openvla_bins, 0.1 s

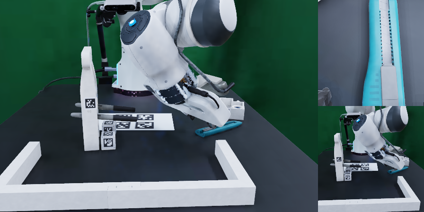R 99 29 704, 51 61 61, 60 26 -76, 56. Camera 279, 1 -95 -30

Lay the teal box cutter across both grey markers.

128 129 129 128 128 128 181
